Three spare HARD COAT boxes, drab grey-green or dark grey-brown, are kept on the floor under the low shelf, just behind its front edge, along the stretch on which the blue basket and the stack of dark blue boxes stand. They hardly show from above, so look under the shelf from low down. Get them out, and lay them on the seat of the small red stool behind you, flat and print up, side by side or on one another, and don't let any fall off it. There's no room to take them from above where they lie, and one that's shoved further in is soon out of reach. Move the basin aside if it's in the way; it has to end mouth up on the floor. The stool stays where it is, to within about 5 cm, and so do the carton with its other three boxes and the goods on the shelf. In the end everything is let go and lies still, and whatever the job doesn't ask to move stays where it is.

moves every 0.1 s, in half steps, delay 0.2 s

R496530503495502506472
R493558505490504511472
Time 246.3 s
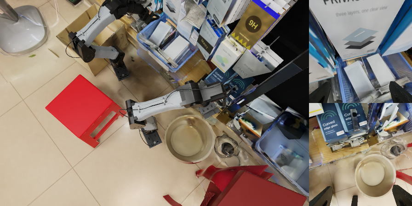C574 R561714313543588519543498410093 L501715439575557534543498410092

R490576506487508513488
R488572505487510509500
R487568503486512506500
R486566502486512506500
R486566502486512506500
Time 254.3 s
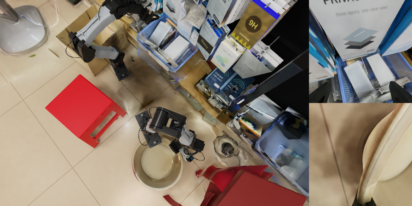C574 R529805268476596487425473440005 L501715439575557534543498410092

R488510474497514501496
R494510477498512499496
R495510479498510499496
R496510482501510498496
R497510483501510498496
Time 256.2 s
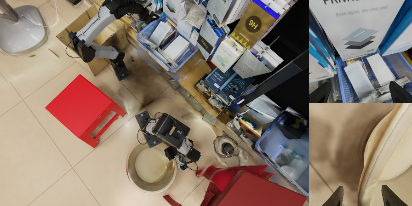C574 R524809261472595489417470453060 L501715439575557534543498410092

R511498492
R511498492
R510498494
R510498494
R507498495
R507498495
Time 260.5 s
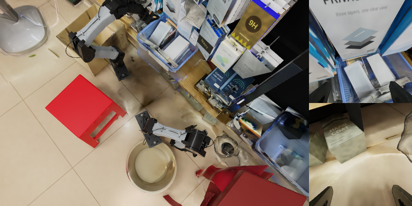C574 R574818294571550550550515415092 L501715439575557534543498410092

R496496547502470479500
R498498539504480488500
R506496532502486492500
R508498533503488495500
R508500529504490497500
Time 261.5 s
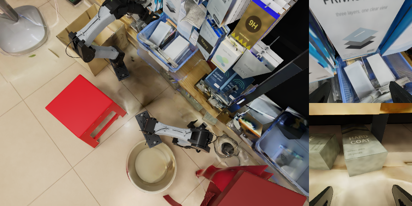C574 R580818305568535565570499428092 L501715439575557534543498410092

R498502513
R496502512
R496502512
R496502512
R496502512
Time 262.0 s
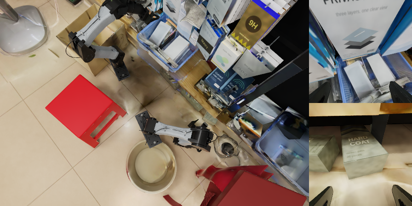C574 R581818306567535565570500428092 L501715439575557534543498410092

R496502512
R496502507
R498502504
hold
hold
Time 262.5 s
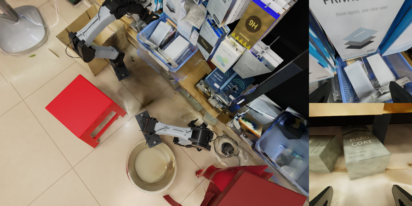C574 R581818307567535566570501429092 L501715439575557534543498410092

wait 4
R509500504
R517498506
R525498508
R530498508
R534498508
R534496508
R533494510
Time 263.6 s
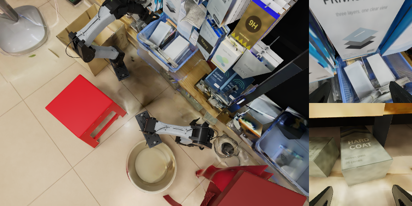C574 R584819309566534567571501430092 L501715439575557534543498410092

R533494510
R535494511
R537492512
R530492515501494498500
R522492518504488496500
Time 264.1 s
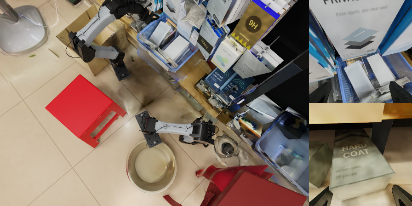C574 R589819312565535567571502430092 L501715439575557534543498410092

R516488517506484492500
R508490515505484494500
R504494515505484494500
R502494519505482494500
R499496520506478492500
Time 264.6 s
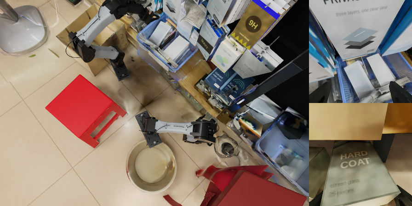C574 R594819315562532572575503434092 L501715439575557534543498410092

R497496519506478492500
R495498515504484493500
R493498510502490496500
R494498508501492498460
R495498506499494497460
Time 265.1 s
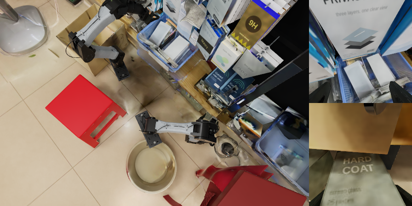C574 R595818318556527578581503441092 L501715439575557534543498410092

R496498504499496497460
R496498504499496497460
R496500504499496497460
R496498504499496497460
R496498504
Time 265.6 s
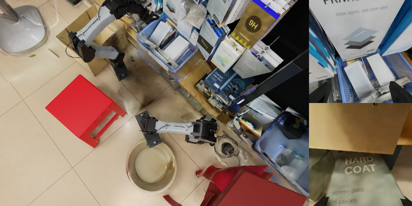C574 R595818318555527579581503442075 L501715439575557534543498410092

R496498504
R496498504
R496500504
R496498503
R496498503
R496498504
R498498504
R496500503
R479486483496498500490
R461474462491500504490
R460472464490500502490
R458462450490504497490
R460454442488504496490
R459446435487506496490
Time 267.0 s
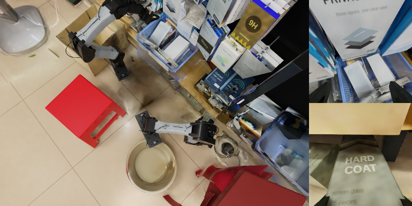C574 R588818315553533578581506442075 L501715439575557534543498410092

R463436430486504488490
R463432432484500483490
R475434447486498479490
R475428452486494475490
R464424455488492479490
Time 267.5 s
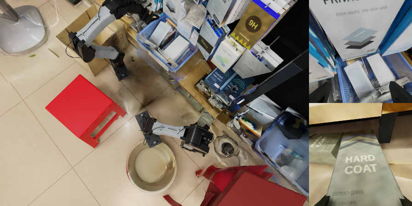C574 R577815303552545573577512437074 L501715439575557534543498410092

R458416454488492479490
R462412454487490473490
R462414465485486472490
R459418470486484475490
R452418485486478475490
